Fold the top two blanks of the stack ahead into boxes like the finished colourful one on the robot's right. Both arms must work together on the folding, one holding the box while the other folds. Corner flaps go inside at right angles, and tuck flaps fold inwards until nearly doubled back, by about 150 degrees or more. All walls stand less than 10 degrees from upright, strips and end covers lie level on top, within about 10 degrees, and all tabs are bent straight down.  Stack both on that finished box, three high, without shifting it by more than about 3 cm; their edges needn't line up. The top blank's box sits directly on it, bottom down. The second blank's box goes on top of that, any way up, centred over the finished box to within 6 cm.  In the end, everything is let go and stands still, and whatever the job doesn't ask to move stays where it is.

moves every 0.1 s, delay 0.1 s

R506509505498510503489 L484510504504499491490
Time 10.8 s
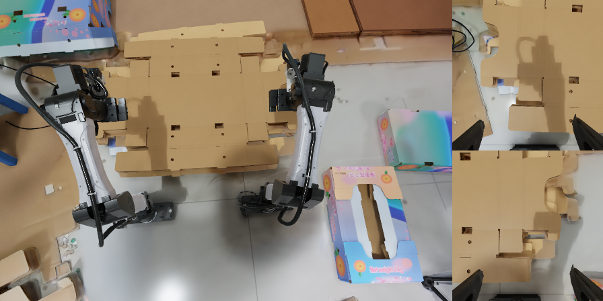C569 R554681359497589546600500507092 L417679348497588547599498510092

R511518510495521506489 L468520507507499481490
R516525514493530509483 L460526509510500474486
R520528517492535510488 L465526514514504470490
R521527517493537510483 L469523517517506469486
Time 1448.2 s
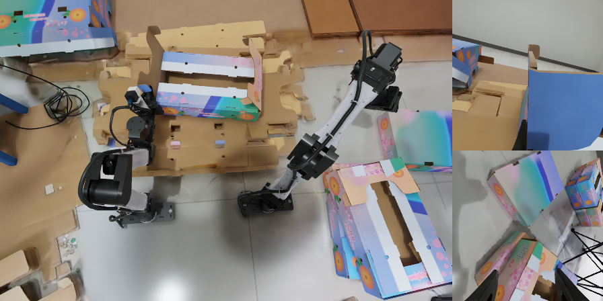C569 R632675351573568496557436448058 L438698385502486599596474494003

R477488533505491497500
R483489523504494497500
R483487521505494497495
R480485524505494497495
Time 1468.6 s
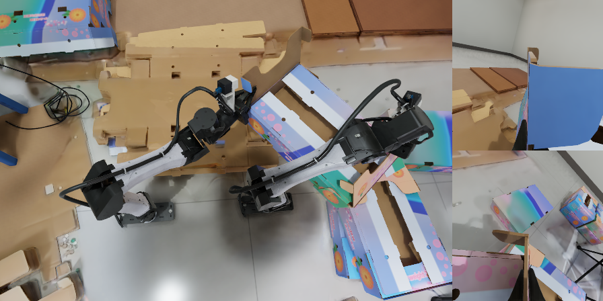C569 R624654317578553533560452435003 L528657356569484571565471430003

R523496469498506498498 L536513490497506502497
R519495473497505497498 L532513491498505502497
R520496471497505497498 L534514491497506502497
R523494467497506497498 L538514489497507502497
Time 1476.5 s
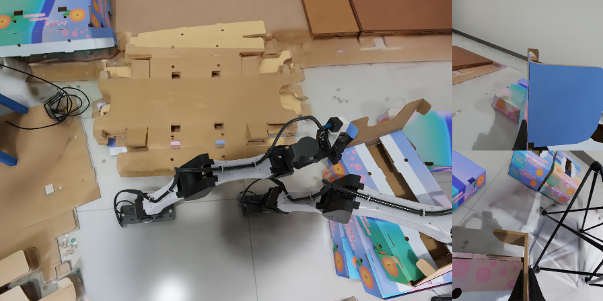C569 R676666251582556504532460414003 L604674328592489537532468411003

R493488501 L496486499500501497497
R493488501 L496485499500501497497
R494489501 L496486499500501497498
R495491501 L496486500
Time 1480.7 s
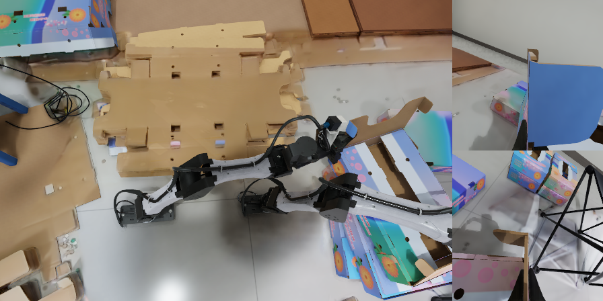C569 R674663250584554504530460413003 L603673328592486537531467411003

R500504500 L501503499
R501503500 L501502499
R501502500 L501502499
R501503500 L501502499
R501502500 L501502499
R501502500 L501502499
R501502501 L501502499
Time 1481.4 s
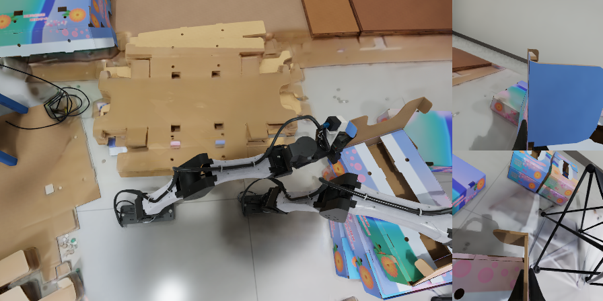C569 R674664250584555504530461413003 L603673328592486537531467411003

L501502499
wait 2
L501502499
L501502499
L500502499
R501502500 L500503499
L500503500
R501502500 L500503499
R501502500 L500504500
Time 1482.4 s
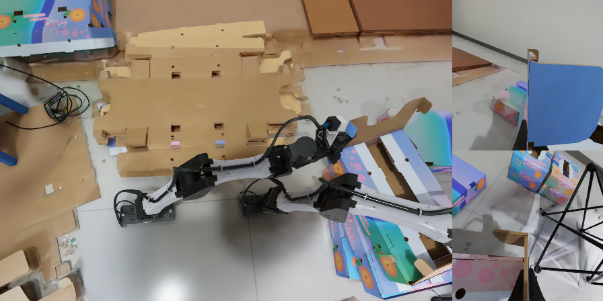C569 R674664250584555505530462413003 L603673328592486537531467411003

R501503500 L500504500
R501502500 L500504500
L500503500
hold
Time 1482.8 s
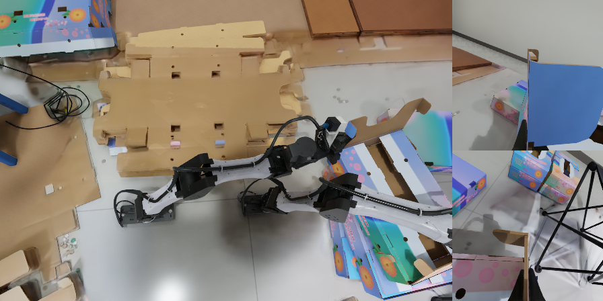C569 R674664250583555505530462412003 L603674328592486537531467411003

hold
R500500500499500500526 L500501500500500500525
R500500500499499500526 L500501500500500500525
R500500500500499499516 L501503500499500501516
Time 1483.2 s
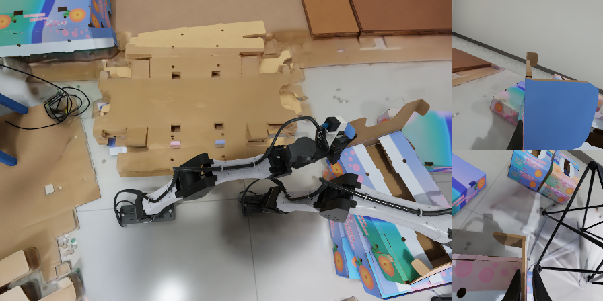C569 R674665250583555504530462412019 L603673328592485537530467411018

L501504500
L501504500
R499495502 L501504500
R499495502 L501503500
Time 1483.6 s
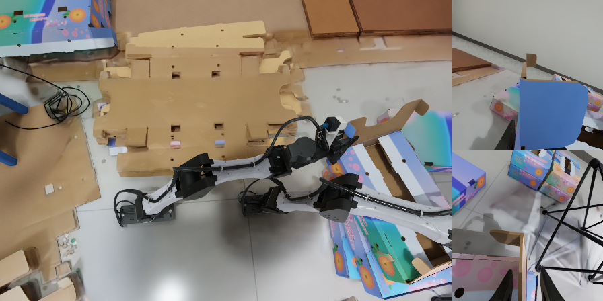C569 R675666250583556505530463412027 L603673328592485537531467411026

R499495502 L501502500
R499495501
R498495501
R498496500
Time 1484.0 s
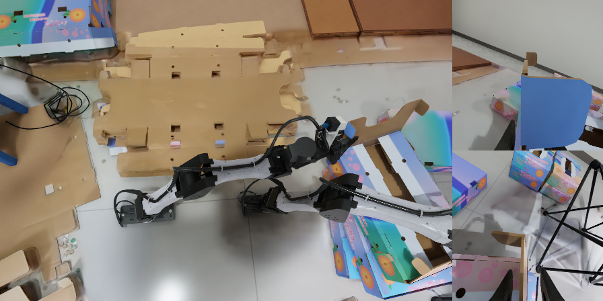C569 R675666251583556506531463412027 L603674328592486537531466411026

R498496500
R498496500
R498497500
R498497500
R498497500
R499498500
hold
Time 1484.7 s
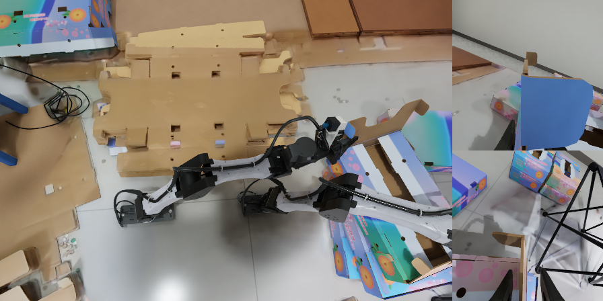C569 R674665251584555506530462412027 L603674328592486537531466411026

hold
hold
R500502499500501501494 L500501500500499500495
R501503499501501501494 L500502500500500500495
R501504498501500501491 L500504500500500500491
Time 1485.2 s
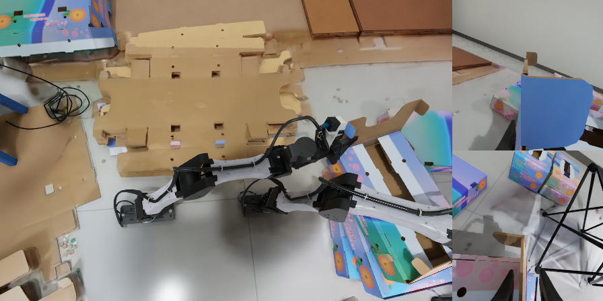C569 R674665251584555506530462413023 L603674328592486537531466411023

R501505498502500501494 L500505500500500500493
R501505498501500501494 L500505500500500500493
R501506499 L500506500
R501506500 L500506500
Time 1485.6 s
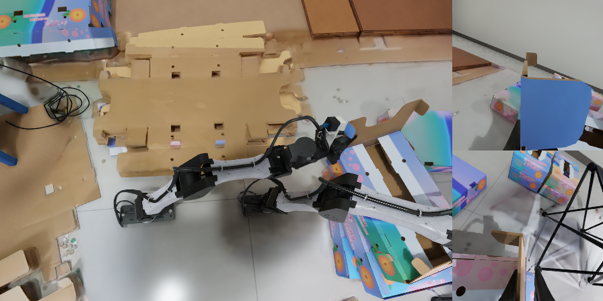C569 R674665250584555505530462412014 L603674328592486537531466411014

R501505500 L501507500
R501502500 L501507500
L501507500
L501507500
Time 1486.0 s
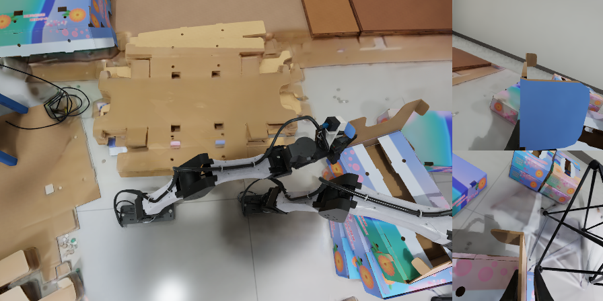C569 R674666250583555506530463412013 L603673328592485537530466411013

L501508500
L501508500
L501508500
L501507500
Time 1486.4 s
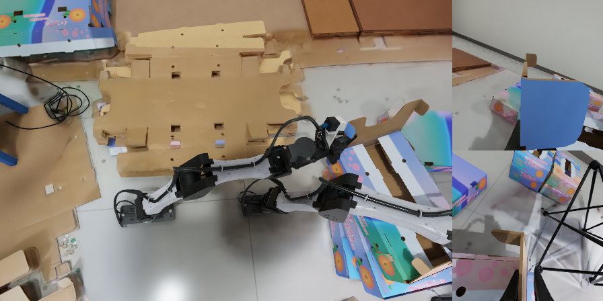C569 R674666250583555506531463412013 L603674328592485537530466411013

R501501500501500501494 L501505500500500501494
R501501500501500501494 L501504500500500500494
L501503500
R502501499 L501503500
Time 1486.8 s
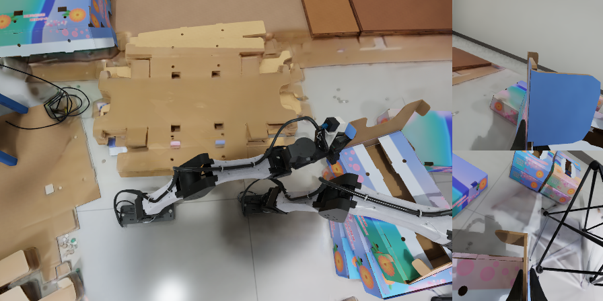C569 R674665250583555506531463412005 L602674328592485537530466411005

R502503499 L501504500
R502505499 L501504500
R502505499 L501503500
R501504499 L501503500
